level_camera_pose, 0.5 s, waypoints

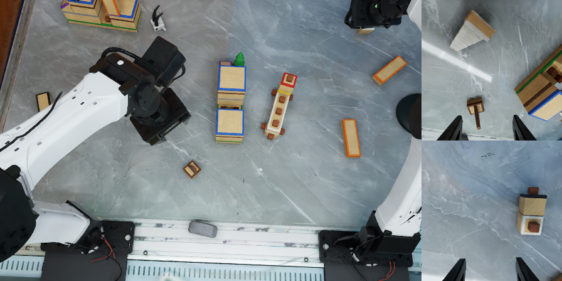R 369 691 549, -5 89 45, 100 2 7, 49. L -75 693 262, 24 97 3, 80 -21 56, 53. Camera 792, 1 95 32, 100 -1 0
R592673387495589545600502507049 L481673315524597503580479556053

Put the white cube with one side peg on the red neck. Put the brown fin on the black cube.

R605678390498587549600500504050 L486679304519597485575495566052
